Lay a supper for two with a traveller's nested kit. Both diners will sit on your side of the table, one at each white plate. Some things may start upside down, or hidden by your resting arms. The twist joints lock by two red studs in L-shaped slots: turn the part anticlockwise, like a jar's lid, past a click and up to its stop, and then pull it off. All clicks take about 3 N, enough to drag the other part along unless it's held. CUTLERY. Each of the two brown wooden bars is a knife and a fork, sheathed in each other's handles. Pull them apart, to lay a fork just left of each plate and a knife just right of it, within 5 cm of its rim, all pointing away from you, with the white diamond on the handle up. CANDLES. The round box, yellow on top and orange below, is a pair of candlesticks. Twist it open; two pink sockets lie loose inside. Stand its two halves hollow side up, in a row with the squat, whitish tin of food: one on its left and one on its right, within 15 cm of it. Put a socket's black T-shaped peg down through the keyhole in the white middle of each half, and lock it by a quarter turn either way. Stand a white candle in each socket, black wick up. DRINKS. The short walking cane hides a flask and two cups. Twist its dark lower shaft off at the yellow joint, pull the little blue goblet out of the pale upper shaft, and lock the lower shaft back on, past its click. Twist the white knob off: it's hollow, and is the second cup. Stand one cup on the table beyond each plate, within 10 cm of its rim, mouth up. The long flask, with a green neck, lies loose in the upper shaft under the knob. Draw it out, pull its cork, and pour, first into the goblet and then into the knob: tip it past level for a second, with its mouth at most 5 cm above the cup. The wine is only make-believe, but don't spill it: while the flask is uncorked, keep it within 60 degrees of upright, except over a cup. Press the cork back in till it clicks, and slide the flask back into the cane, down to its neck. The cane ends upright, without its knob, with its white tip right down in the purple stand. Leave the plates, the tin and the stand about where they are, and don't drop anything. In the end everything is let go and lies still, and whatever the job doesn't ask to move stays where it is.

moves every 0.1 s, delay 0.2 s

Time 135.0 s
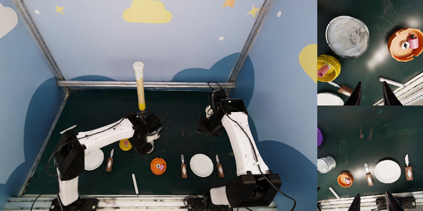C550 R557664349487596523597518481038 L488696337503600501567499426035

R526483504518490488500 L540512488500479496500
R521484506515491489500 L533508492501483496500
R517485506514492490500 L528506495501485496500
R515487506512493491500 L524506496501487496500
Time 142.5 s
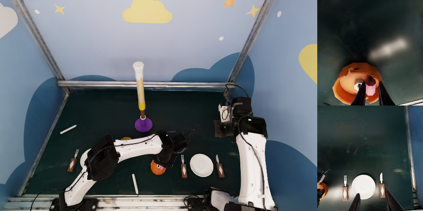C550 R572657349499588548600501500038 L512714330502600502590499456022

L498480497501500497500
L498480497501501497500
L498480497501501497500
L498480497501501497500
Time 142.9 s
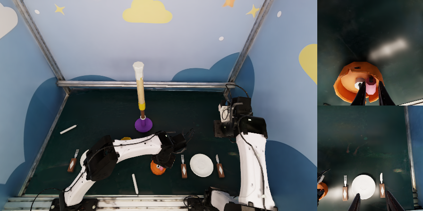C550 R572657349499588548600501500038 L512714330502600502590499456022

L499481498501500497500
L501481501501500496500
L503485503501500496500
L503492502
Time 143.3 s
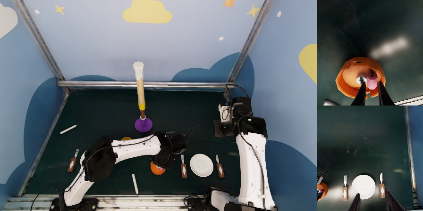C550 R572657349499588548600501500038 L511711328503600502590499456022

L502499502
L501501502
L501501502
L502501502
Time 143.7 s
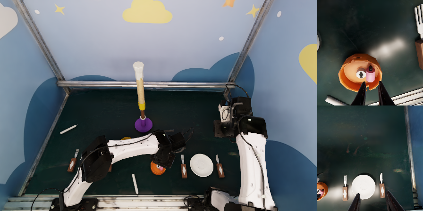C550 R572657349499588548600501500038 L511708328505600503590497456022

L502501501
L502501501
L502501501
L502501501
L502501501
L501501501
L501502501
L500502501
L500502501
L500503500
L499505501
L498506501499501501500
L497509501499501502500
L496511502499501503500
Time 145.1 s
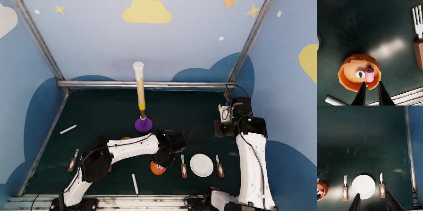C550 R572657349499588548600501500038 L512708328505600503589496455022

L495513502499500504500
L495514503498500504500
L496512503499500503500
L497510503
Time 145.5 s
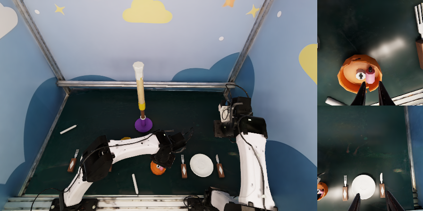C550 R572657349499588548600501500038 L511710328504600502589498454022

L497508503499500502500
L498511502
L498513501499501503500
L499514500499501503500
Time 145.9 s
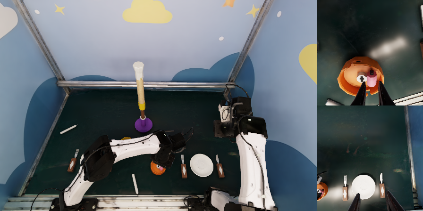C550 R572657349499588548600501500038 L511711329503600502589498454022

L499513500499500503500
L499512500
L499509500
L499507500
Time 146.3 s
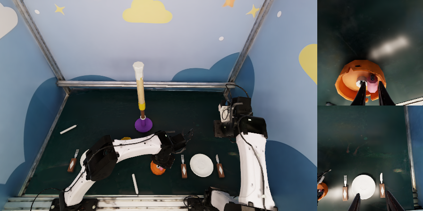C550 R572657349499588548600501500038 L511714329501600501588499453022

L498507500
L499507500
L498507500
L498507500
L498506499
L498505500
L498503500
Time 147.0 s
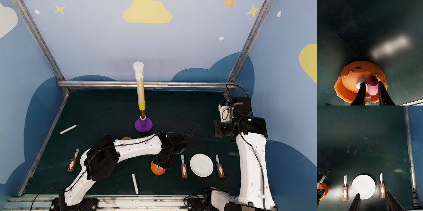C550 R572657349499588548600501500038 L511715329501600501588500453022

L498502500
L498502500
L498502499
L498502499
L498501499
L498501499
hold
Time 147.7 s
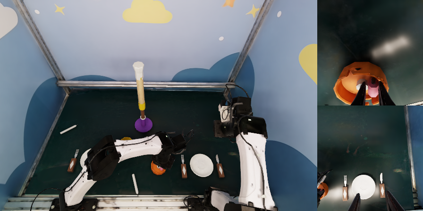C550 R572657349499588548600501500038 L511716329501600500588500453022

hold
L499501500500500501495
L499501500500500501495
L499501500500500501492
L499501500500500501492
L499501500500500501495
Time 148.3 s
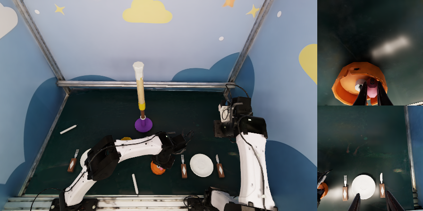C550 R572657349499588548600501500038 L511716329501600501588500453017

L498501500500500501495
L499500500500500501506
hold
hold
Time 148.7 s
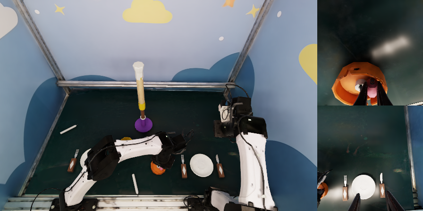C550 R572657349499588548600501500038 L511716329501600501588500453017

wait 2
R496502499501497499500 L499495500500500500500
R491504498503495497500 L499489500501500498500
R483507498506490495500 L500475499502500495500
R477511498508487493500 L502461498502500491500
R476512501510485492500 L505452500499495484500
R477510505512485491500 L509443502496491478500
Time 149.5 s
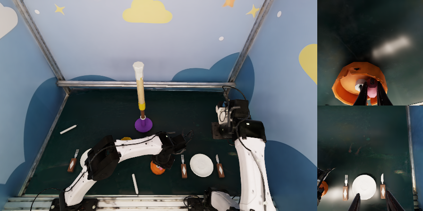C550 R567658347497585552600498508038 L510715329500600501588501453017

R479508507512486490500 L513446506493486474500
R480507509512487490500 L516454509491484473500
R479508508512487491500 L516464509489483474500
R477509506512487491500 L517467508488482474500
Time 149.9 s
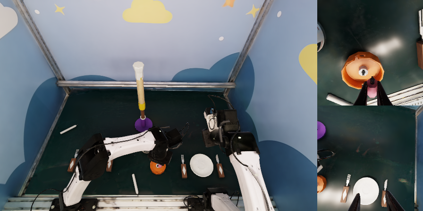C550 R558661346494580559596489525038 L509706331512599497593488464017

R475510504512486491500 L518465509488482474500
R474509504512486491500 L519460510489481472500
R475509505512487492500 L520457512490481471500
R474509505513487492500 L519456512490481471500
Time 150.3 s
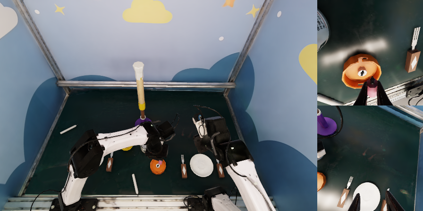C550 R549664344489575565589479540038 L509705334526596489595473487017

R474508505513487493500 L520455513491482471500
R473508504513486493500 L520455514491482471500
R472507504513486493500 L518455514491482472500
R471508503512486493500 L517454514491482472500
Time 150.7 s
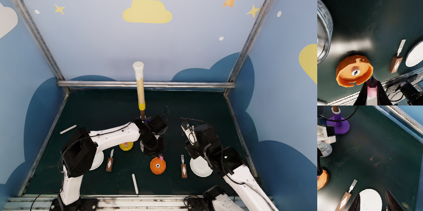C550 R540668342482570569580469552038 L509702338543589487590459512017

R470510501512486493500 L515454513491482473500
R471511500511486493500 L513455512491481473500
R472511500512485493500 L513454513491481473500
R474509501512486493500 L513453513492482474500
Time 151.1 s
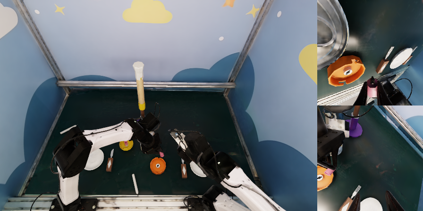C550 R530672340474566570566459563038 L509700342556582488579451537017

R480505503510490495500 L515453511496488476500
R482503504509492496500 L515453510498490477500
R483503504508493497500 L514454509499492478500
R484507503508493497500 L512455508499492479500
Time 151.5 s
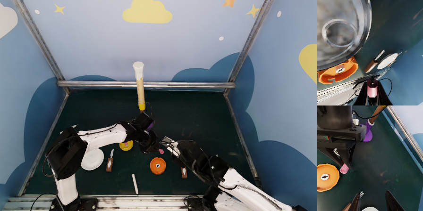C550 R523674339467562571554451568038 L509698344566574492565448556017

R485507502507494497500 L511456508500493480500
R489506503506496497500 L511457506502496481500
R490504503505496498500 L511457505503498482500
R492505503504497498500 L510458505503498483500
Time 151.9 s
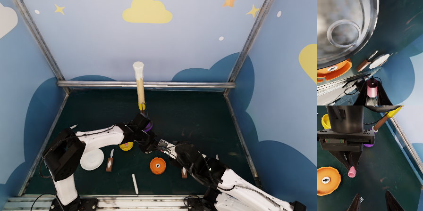C550 R520675338463560571548446569038 L509698346571570495556448565017

R491508502504496497500 L509459504502498483500
R490508501504495497500 L508460503502497484500
R492508501504496497500 L508460503503498484500
R495506502503498498500 L508459502504500485500
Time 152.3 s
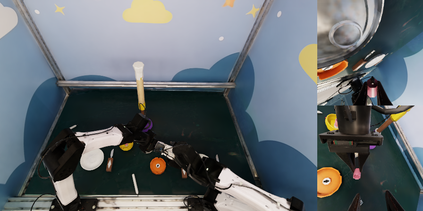C550 R517677338462559571542443571038 L509697347574567497549449571017

R496504502 L509459503506502486500
R497504503 L509459502507503486500
R497504503 L508460501507503487500
R498504503 L508460501507503487500
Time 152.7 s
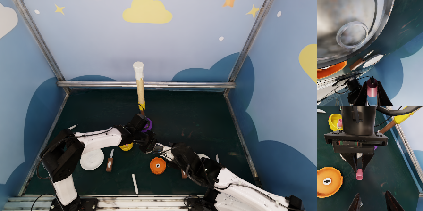C550 R516677337461559570540442571038 L509697347575566498546450573017

R498504502 L508464501506503488500
R499502501 L506475501505503491500
L504489501503502496500
L501499500
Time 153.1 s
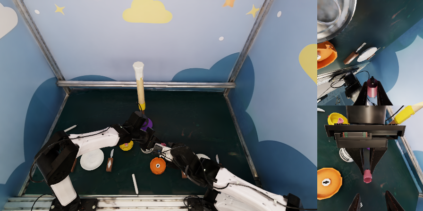C550 R516679338461559571540441570038 L511687347582558500542441569017

hold
hold
hold
hold
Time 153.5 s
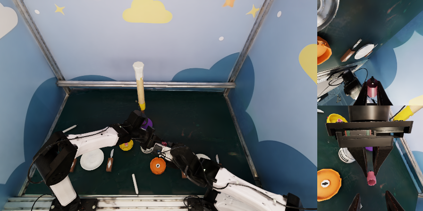C550 R515678338461558572540441570038 L511687347582557500541440569017

hold
hold
hold
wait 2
R497504505
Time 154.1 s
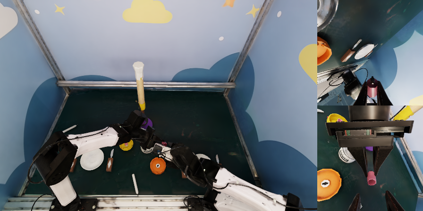C550 R515678338461558572540441570038 L511687347582557500542440568017

R495507510
R493507513501500501500
R494502510
R494500509501500503500
